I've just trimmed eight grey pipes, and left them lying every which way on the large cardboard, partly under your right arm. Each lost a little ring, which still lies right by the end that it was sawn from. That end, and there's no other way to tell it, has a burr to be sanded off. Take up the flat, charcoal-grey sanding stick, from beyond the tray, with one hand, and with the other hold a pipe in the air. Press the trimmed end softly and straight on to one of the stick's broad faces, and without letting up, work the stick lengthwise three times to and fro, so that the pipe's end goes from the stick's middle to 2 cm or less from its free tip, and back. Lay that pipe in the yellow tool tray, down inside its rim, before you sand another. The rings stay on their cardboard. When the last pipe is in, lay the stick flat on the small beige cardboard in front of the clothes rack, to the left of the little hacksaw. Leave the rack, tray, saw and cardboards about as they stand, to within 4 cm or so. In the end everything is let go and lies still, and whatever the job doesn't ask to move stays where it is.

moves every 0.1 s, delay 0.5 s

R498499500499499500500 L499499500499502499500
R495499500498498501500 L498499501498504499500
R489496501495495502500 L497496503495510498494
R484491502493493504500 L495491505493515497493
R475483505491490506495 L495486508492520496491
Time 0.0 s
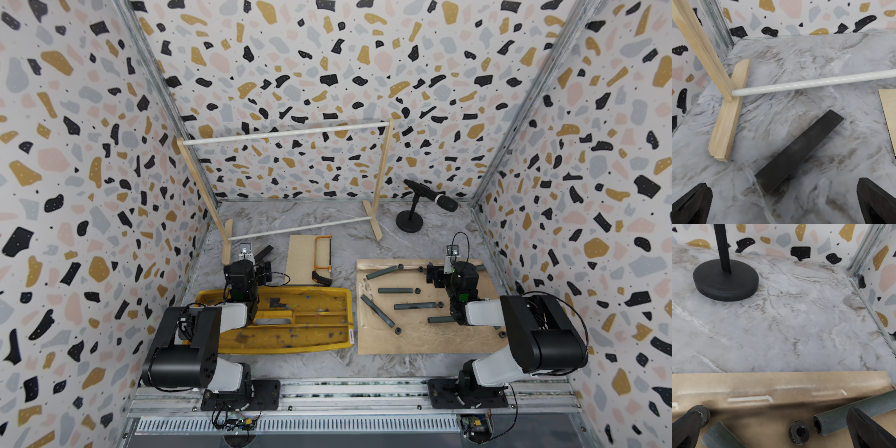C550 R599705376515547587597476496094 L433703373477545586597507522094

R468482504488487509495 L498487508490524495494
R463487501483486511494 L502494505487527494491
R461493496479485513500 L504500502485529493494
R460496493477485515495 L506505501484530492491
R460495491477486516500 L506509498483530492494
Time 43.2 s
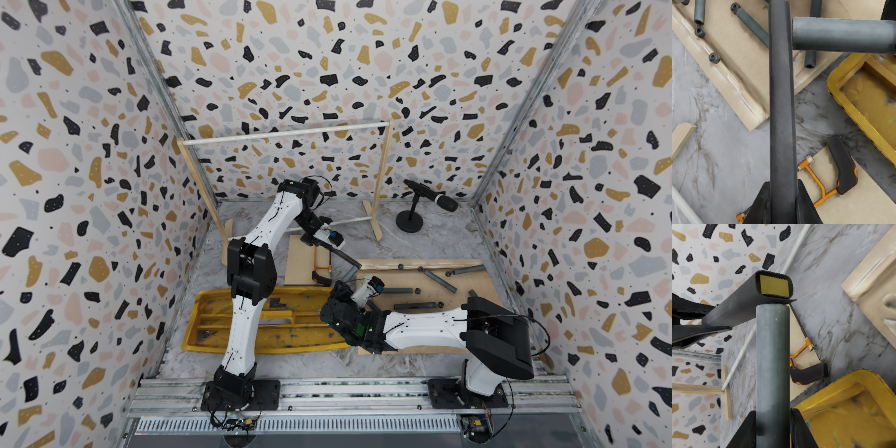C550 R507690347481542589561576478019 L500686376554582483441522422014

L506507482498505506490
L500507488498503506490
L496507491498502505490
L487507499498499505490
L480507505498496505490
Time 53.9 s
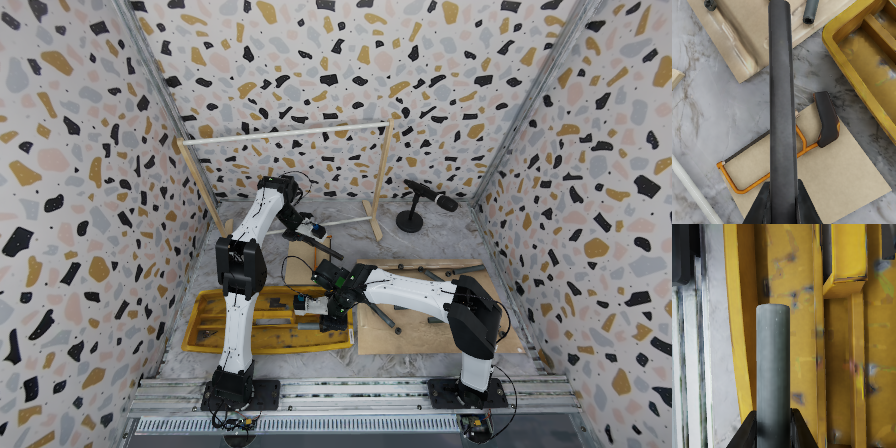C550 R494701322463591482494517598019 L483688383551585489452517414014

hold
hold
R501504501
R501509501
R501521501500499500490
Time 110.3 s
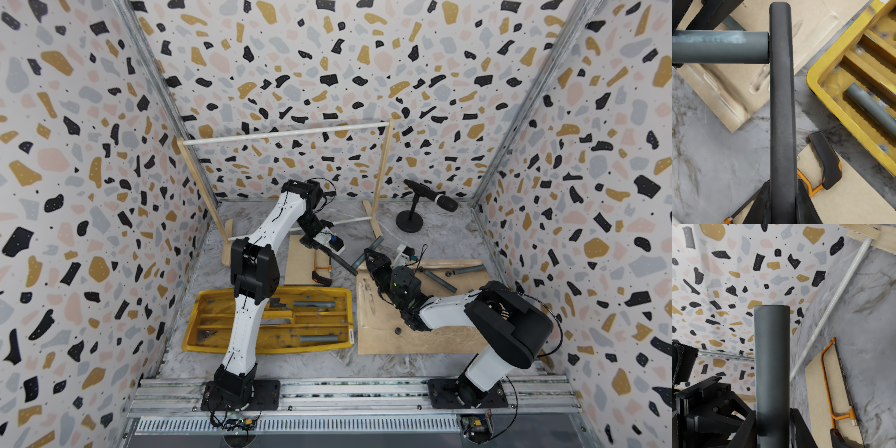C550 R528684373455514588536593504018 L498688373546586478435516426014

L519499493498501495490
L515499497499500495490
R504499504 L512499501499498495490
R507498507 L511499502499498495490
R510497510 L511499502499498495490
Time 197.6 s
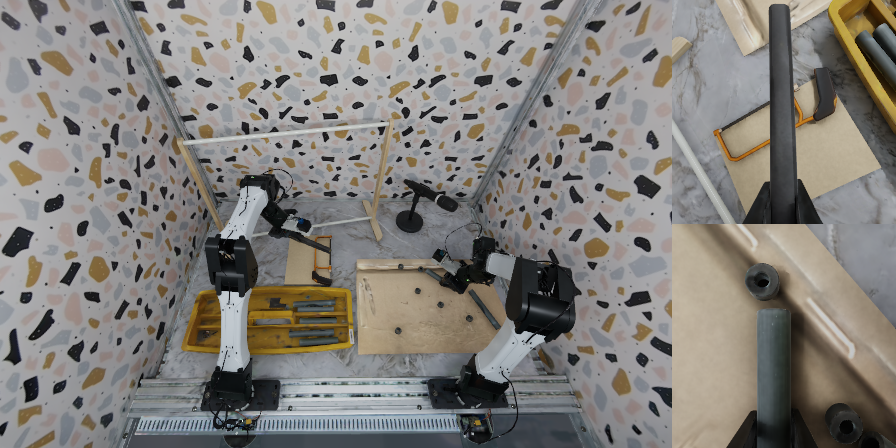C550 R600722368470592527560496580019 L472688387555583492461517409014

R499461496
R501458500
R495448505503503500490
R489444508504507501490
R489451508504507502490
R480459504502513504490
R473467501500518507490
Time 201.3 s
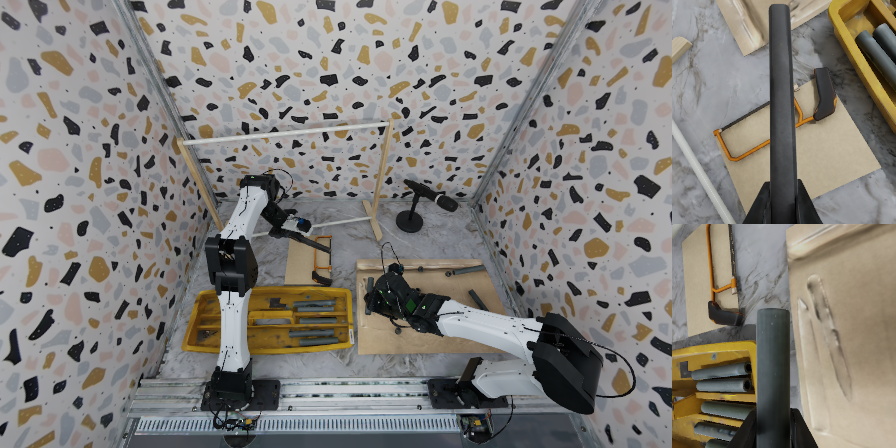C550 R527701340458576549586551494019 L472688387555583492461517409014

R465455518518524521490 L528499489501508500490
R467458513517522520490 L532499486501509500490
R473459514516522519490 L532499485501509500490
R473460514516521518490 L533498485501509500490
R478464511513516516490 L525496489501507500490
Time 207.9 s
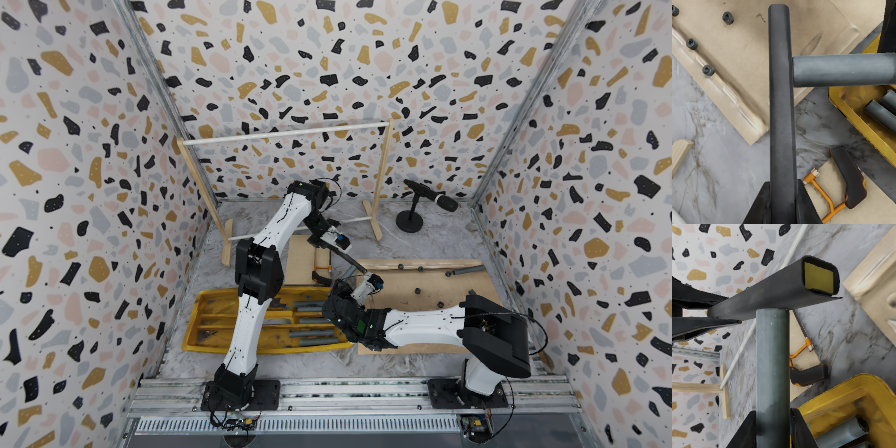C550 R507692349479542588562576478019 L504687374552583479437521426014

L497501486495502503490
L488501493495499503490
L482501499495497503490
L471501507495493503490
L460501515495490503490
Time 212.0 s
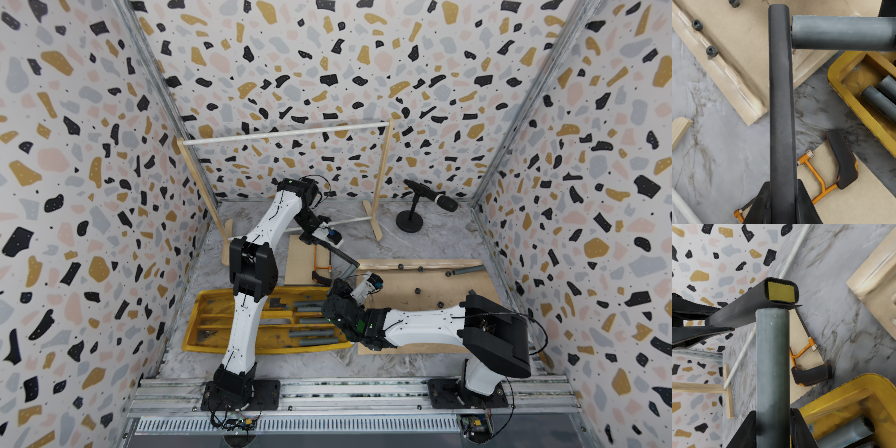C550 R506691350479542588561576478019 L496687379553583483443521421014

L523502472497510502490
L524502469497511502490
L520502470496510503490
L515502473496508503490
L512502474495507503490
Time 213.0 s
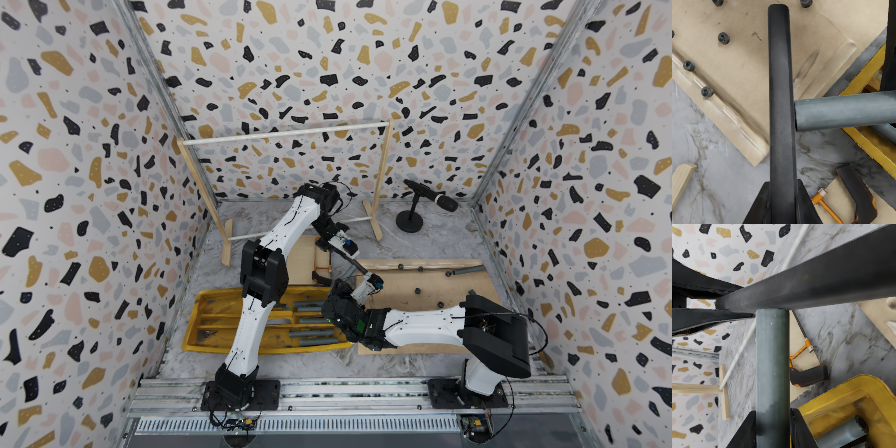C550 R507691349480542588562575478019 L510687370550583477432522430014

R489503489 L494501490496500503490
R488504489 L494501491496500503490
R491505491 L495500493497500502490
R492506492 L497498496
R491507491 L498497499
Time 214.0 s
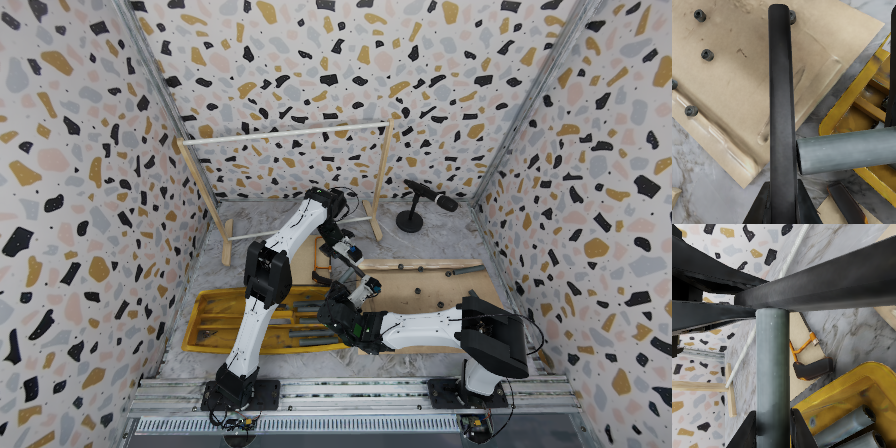C550 R504691347480541589559577478019 L512689365547583470428516432014

R493508493498498498490 L501496503
R493508493498498498490 L502497503
R492508493498497498490 L502499503
R494506494498497498490 L502500503
R496504496 L502500502
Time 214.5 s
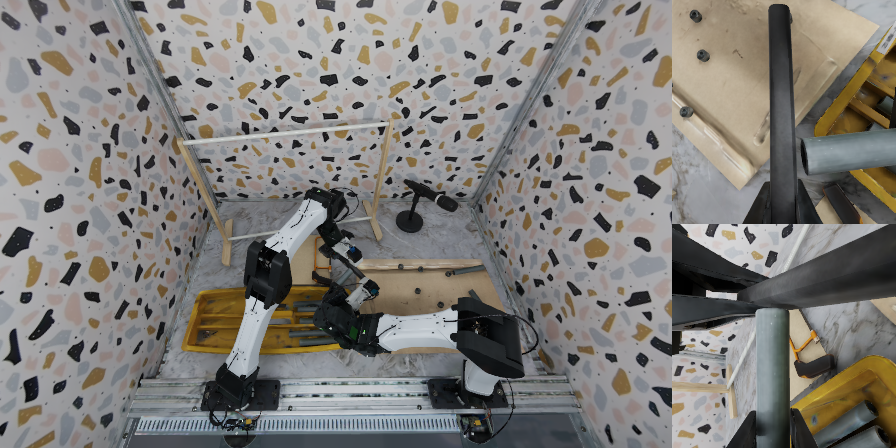C550 R503691346481540590559578478019 L511689364546583470428515432014

R497502498 L501500502
R497502499
R498502499
R498502499
R498501499
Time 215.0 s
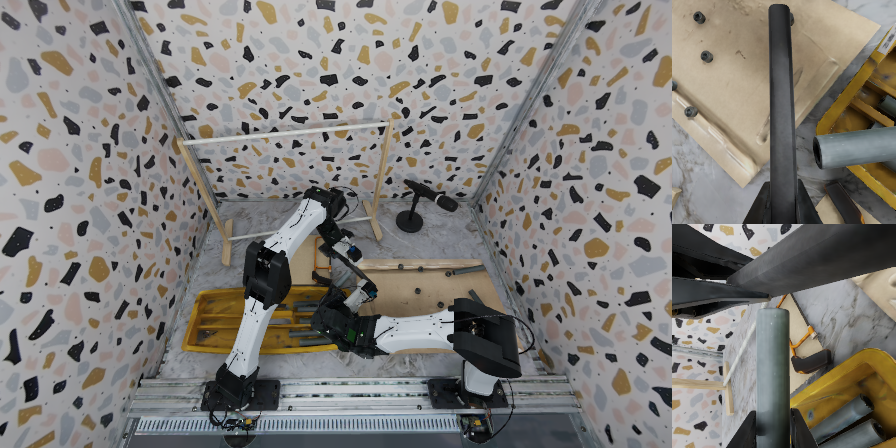C550 R502692345481541589560577478019 L511688365547583471428516432014

hold
hold
hold
hold
hold
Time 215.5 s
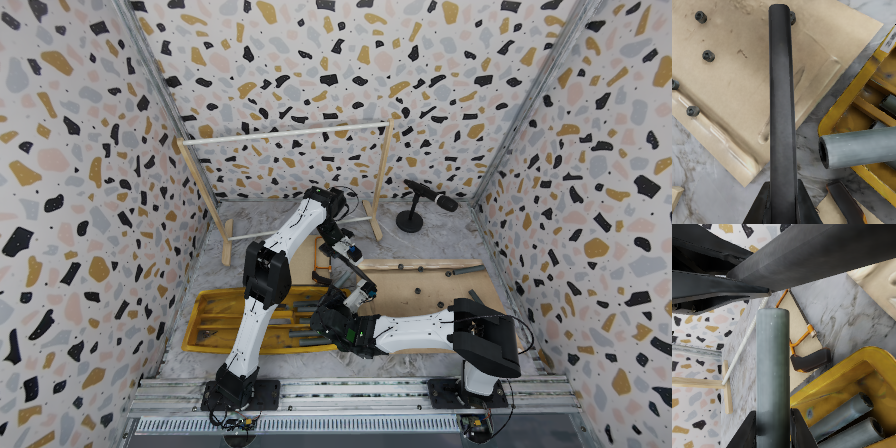C550 R502692345481541589561576478019 L512688365547583471428517432014

R499500499500499500490 L497500503500499500490
R498500499499497500490 L493499505500497500490
R494501496498492499490 L481497512500494500490
R492502495497488498490 L469496519500490500490
R490501493496485498490 L459494523499487500490
R491501493496483497490 L456494522499487500490
R491497492496482498490 L459494518499488500490
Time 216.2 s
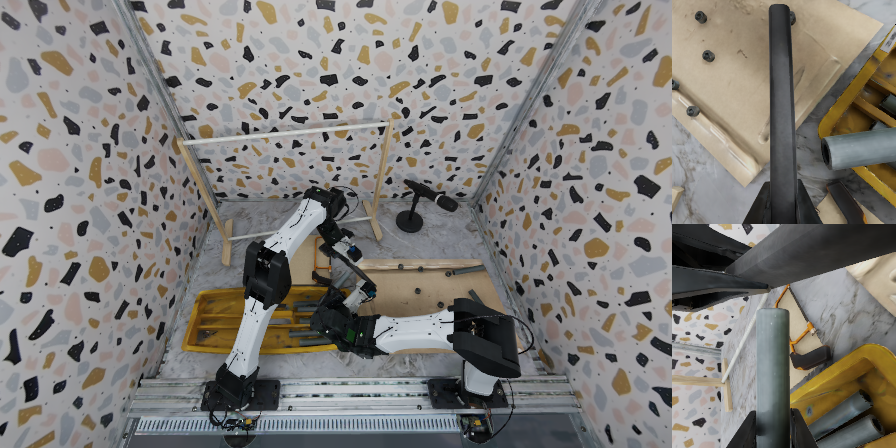C550 R501693345480542588561576478019 L512688365547583471428517432014

R490494492496481498490 L460495513499489501490
R490493494496481499490 L459495511498488501490
R490494494496481498490 L459495510498488501490
R491496493497481498490 L456495510498488501490
R490496492497480497490 L455496508498487501490
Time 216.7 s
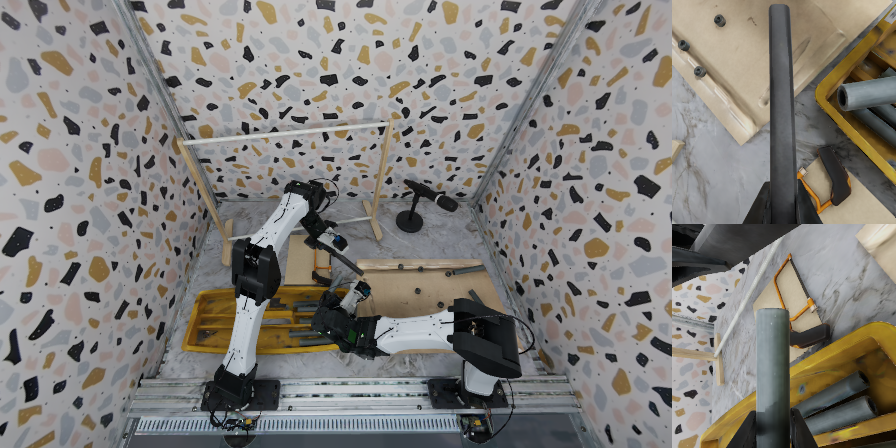C550 R497696341469549582567572483019 L499686373551583479438518423014

R491495492497480497490 L456497506498487501490
R490494492498480497490 L456497503498487501490
R490493492498480497490 L456496504499487501490
R489492492498480497490 L456496504499487501490
R488489492499480497490 L455497503499487500490
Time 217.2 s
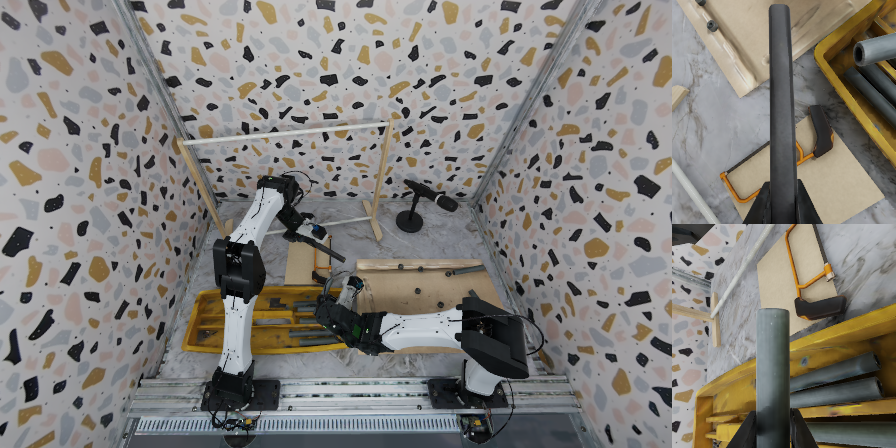C550 R493697339454556569573568493019 L483684380554583488452519415014

R486487493499480498490 L455498501498487500490
R486488493500480498490 L457498499498488500490
R485490492499478496490 L459497497498488500490
R484494491499475495490 L461497495498488500490
R482497489500472493490 L470498493498490500490
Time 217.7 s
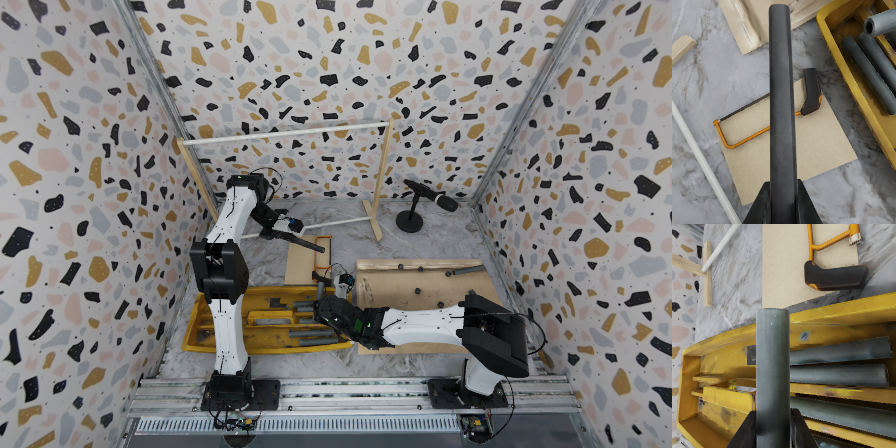C550 R490700335445564554578562506019 L465681382555583497467519407014

R483503488500471491490 L478498494498493500490
R485507486500470490490 L489500495498496500490
R486506486501470490490 L496501496
R487505486502470491490 L498502496
R487504486503470491490 L498502496
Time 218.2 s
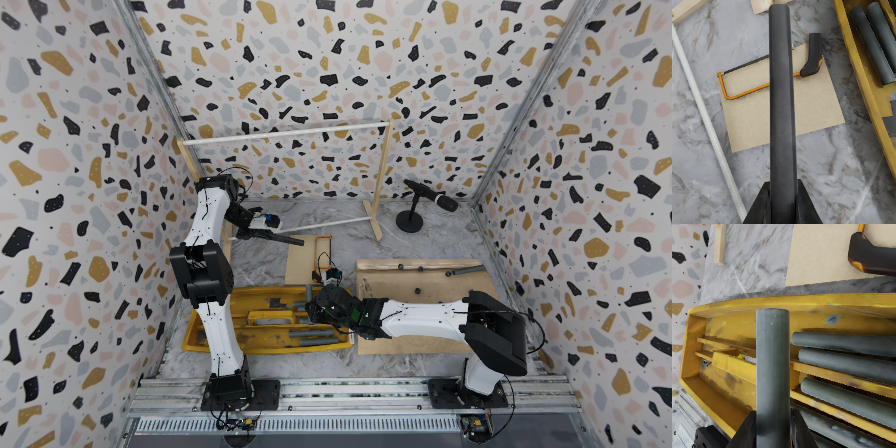C550 R484696333436568537577559524019 L447680383555583506483519403014

R487505486503470491490 L498502496
R487505487503470491490 L498502496
R488506486504470492490 L498501497
R490506486505470492490 L498500498
R491507485505470492490 L499500498
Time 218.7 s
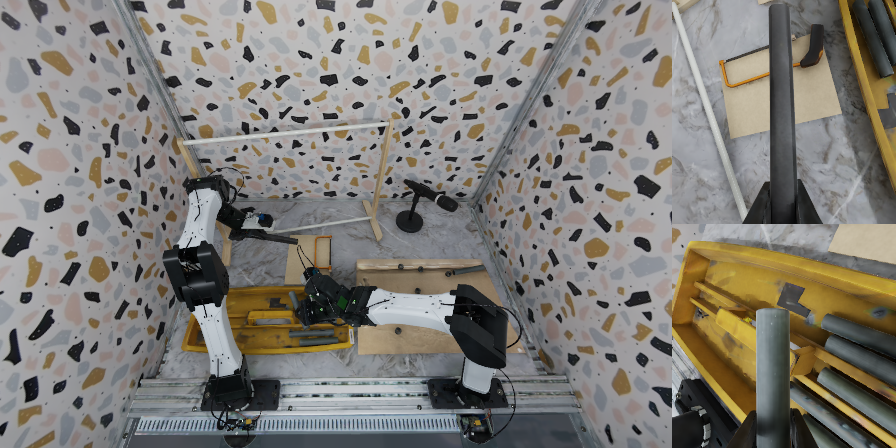C550 R477698329436575515571550550019 L444679382555583509487519403014

R490506484505469492490
R490506484506469493490
R491507482506469493490
R492508480506469493490
R491508480506469494490
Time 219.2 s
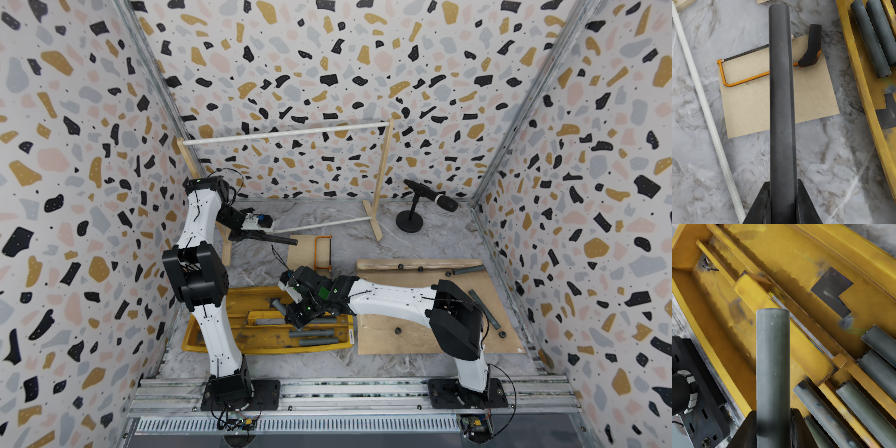C550 R470699326442582499555540574019 L443680381555583508487518402014

R492508481507469494490
R493508482507469495490
R495516483506471495490
R496524484505474496490
R501535487502481496490
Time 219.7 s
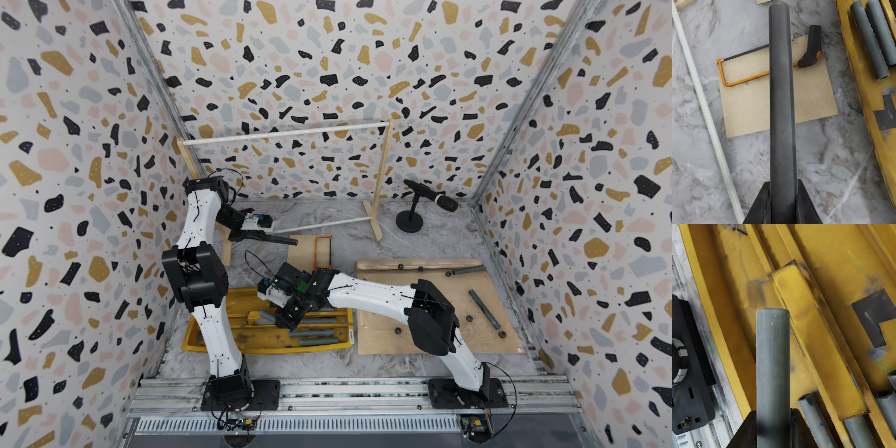C550 R463700323451587489529528591019 L443680381555583508488517402014

R504539490500488497490
R504536494499493499490
R502529496498496501490
R498523497498497502490
R496520498498497503490
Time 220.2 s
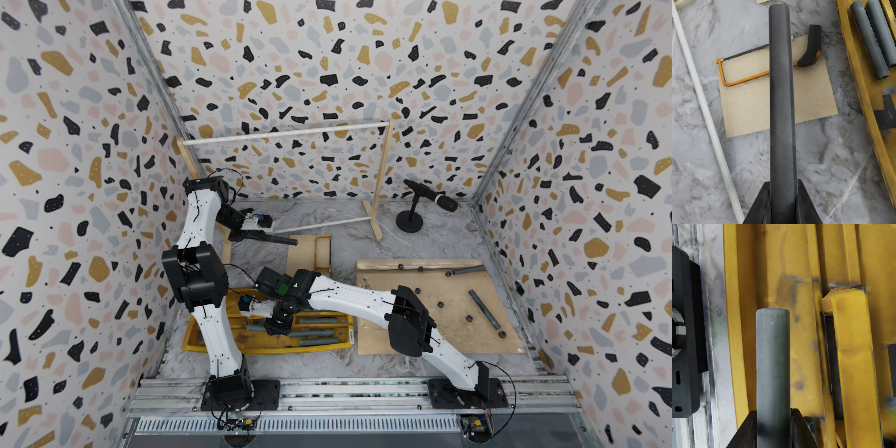C550 R457704319460590484499517598019 L443680381555583508488517402014

R497520497498498502490
R500520496498498501490
R501519496497498501490
R500517496497498501490
R500517496497498500490
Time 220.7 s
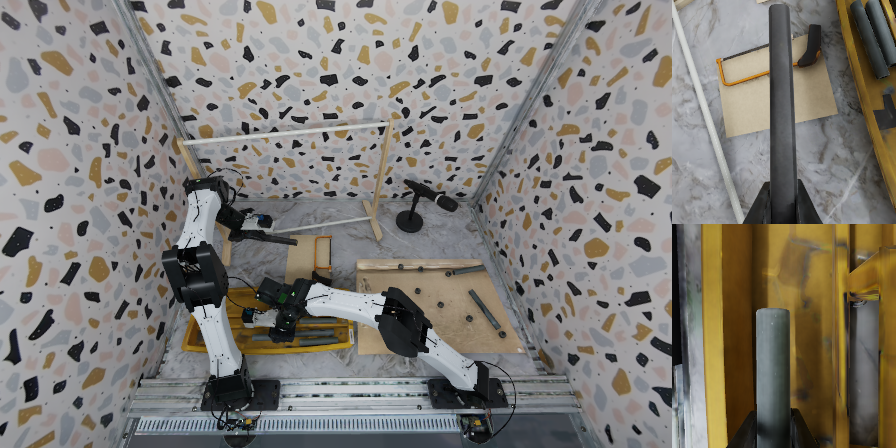C550 R459714318464592482493516598019 L443680381555583508488517402014

R501518496497498500490
R502517496497498500490
R502513495497498500514
R502510496497498500510
R502509496497498500508
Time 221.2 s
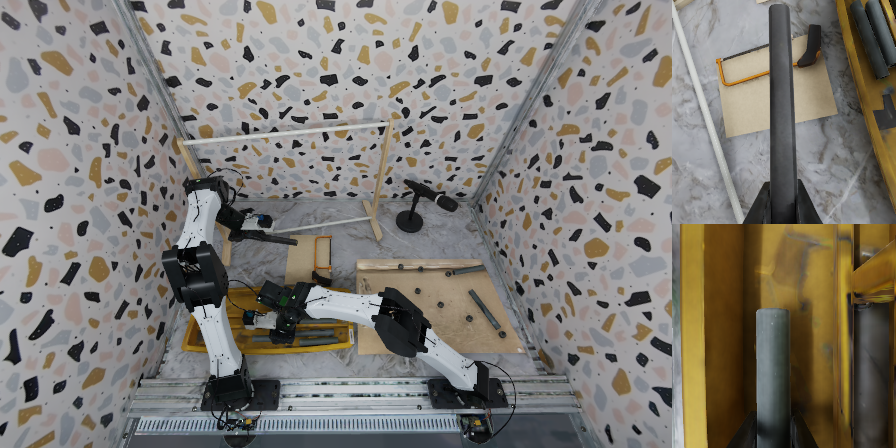C550 R458718318463591483492516598019 L443680381555583508488517402014

R502509496497498500500
R502509496497498500500
R503509496497499500500
R503508497
R502505498
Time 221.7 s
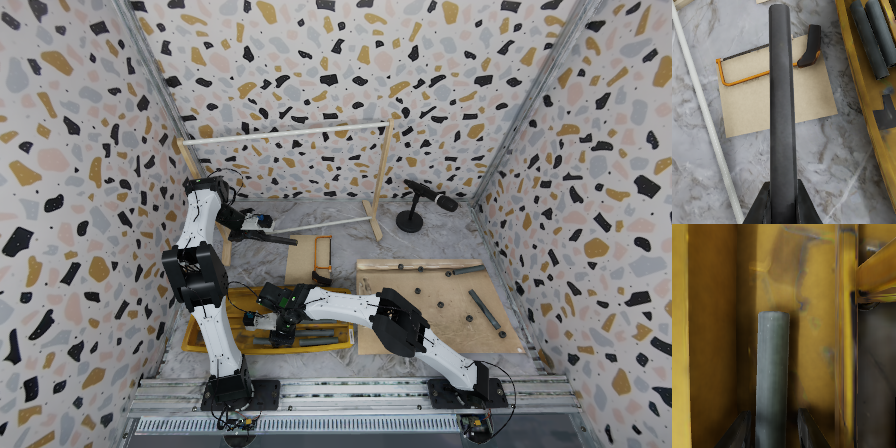C550 R458720318463591483492516598029 L443680381555583508488517402014

R504505498
R504505498
R504505498
R505505499
R505505500
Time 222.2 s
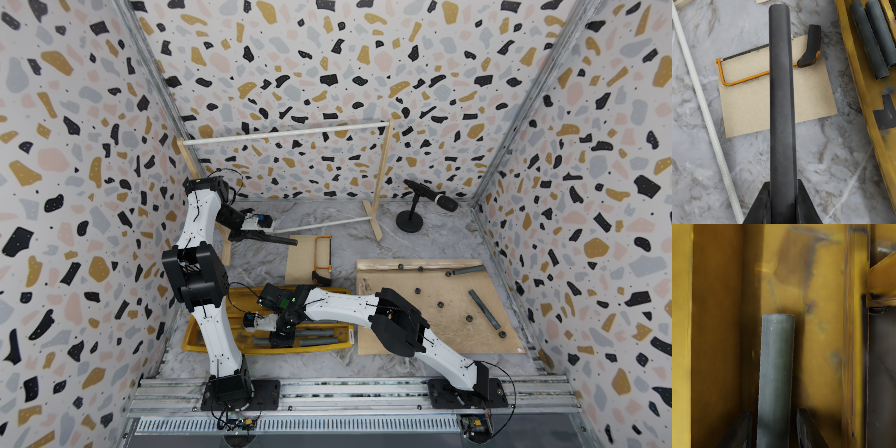C550 R457721318462590480490517598028 L443680381555583508488517402014

R505505499
R505505500
R505505499
R505505499500500497500
R505505499500500497500
R505505500500500497500
R505505500500500497500
R505499499
R505494499500500497500
R505478500
R504461500
R513447502501503498500
R517436505503505502500
R530443507504508502500
R536446509505511504500
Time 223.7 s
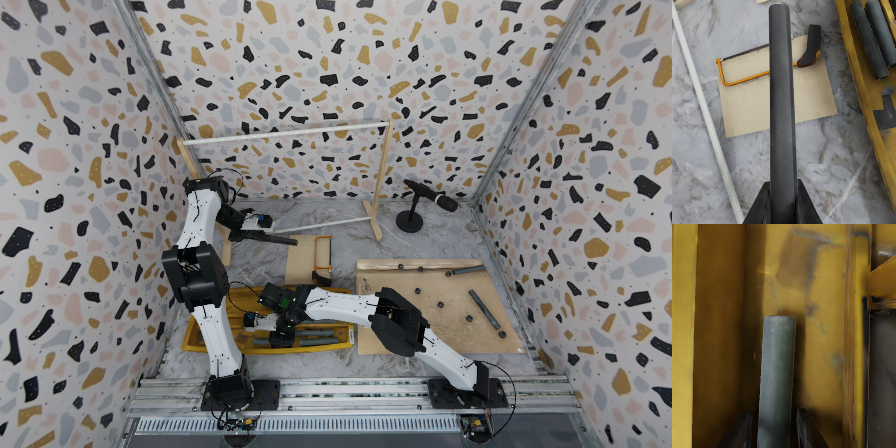C550 R457721317461590479490518598028 L443680381555583508488517402014

R537453513505513506500
R521462514505511507500
R517466517506511508500
R518467518507512508500
R530467517507513507500
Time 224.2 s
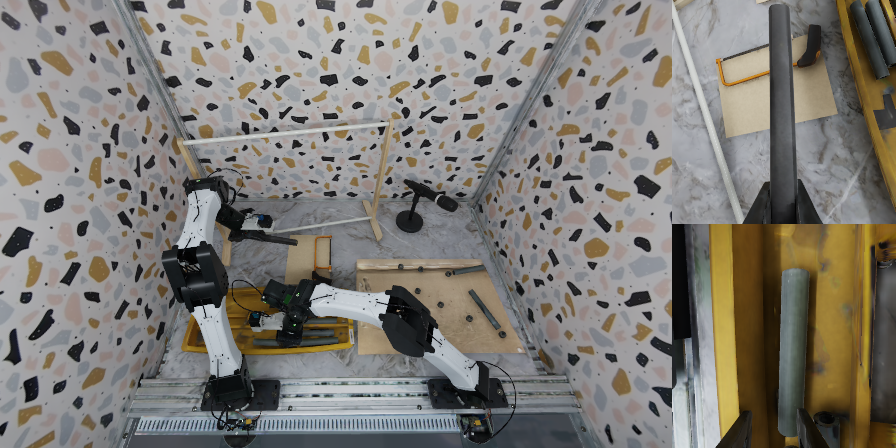C550 R465715315469592478492521597028 L443680381555583508488517402014

R518463517507511508500
R516462519508511510500
R519465518508512509500
R531470516507513507500
R520469517507511507500
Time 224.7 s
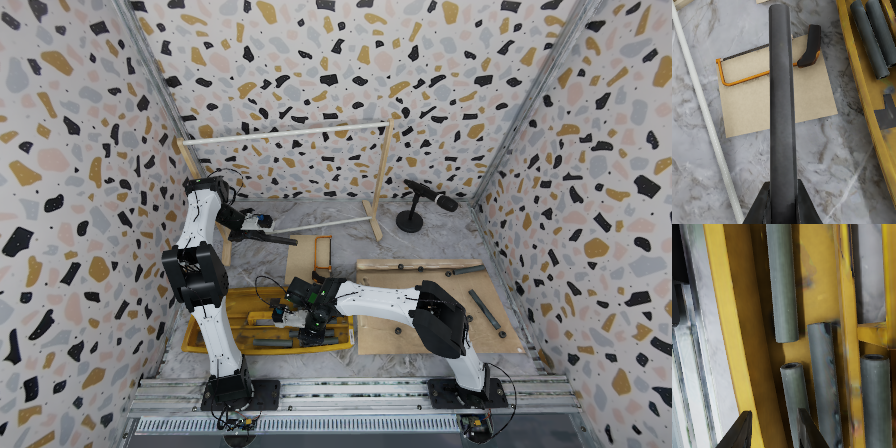C550 R484710315471594482505521598028 L443680381555583508488517402014

R518468518507511508505
R522470518507511507505
R533473516507513505500
R523472515507511506500
R523473515507511506500
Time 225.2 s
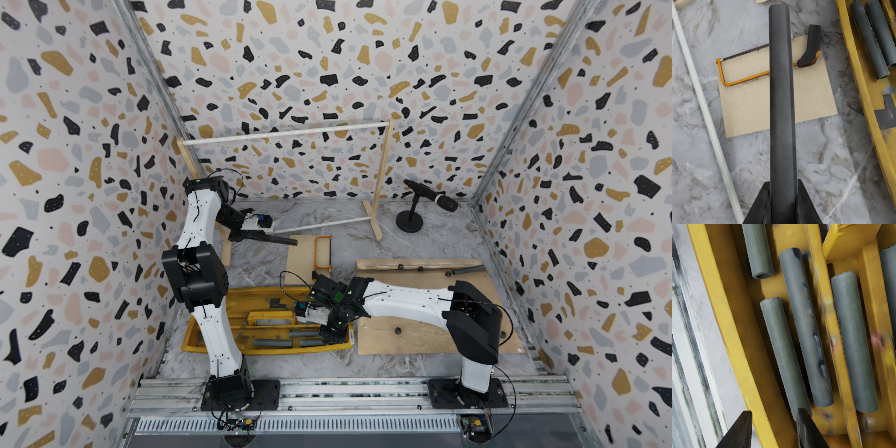C550 R498706317470595487515518597028 L443680381555583508488517402014

R527475515506511505500
R537478515506513504500
R525477515506511504500
R526478513507510504500
R529480513506511503500
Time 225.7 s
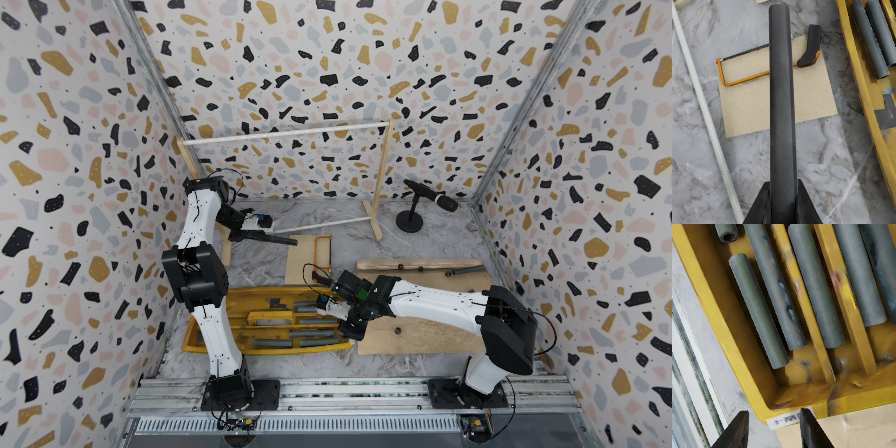C550 R510703319469595493525515596032 L443680381555583508488517402014

R540482513506513502500
R528480513506510503500
R528481512506509503500
R531484511506509502500
R541486511506511501500
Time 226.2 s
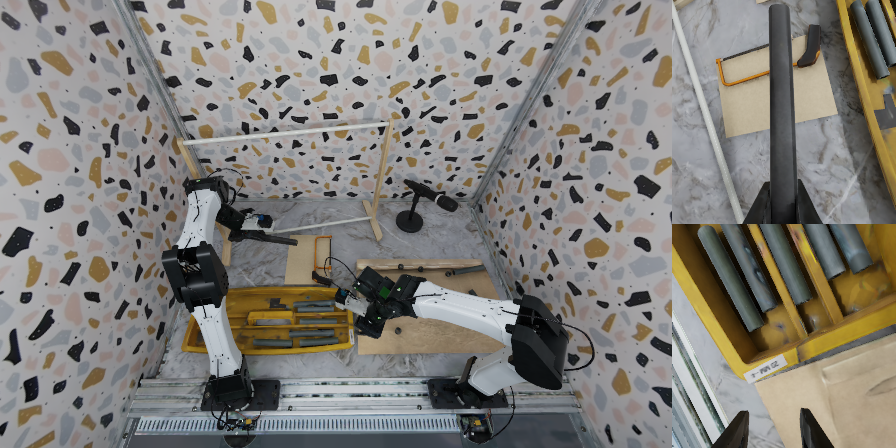C550 R521701321468595498534514593032 L443680381555583508488517402014

R530485510506508502500
R530485510507507502505
R533487510506507501505
R542488510506509500500
R529487508506507501500
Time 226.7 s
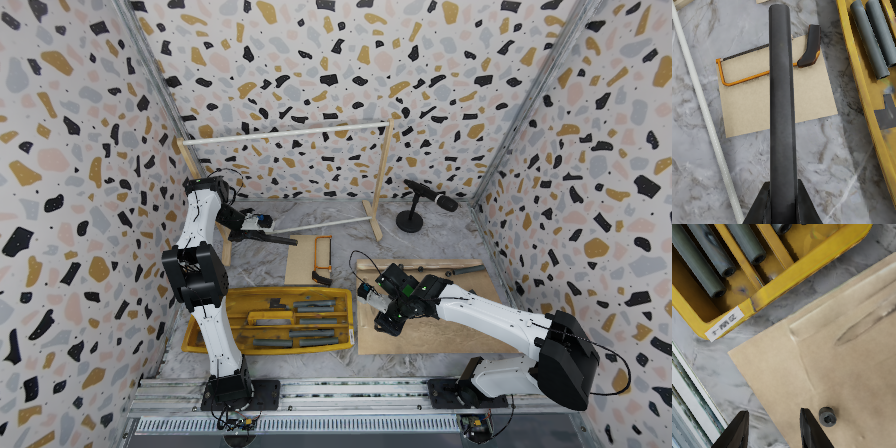C550 R537700323470595503548512587032 L443680381555583508488517402014

R529488507506506501500
R533490507505506500500
R542491509505508500500
R530489507506505500500
R528490505506504501500
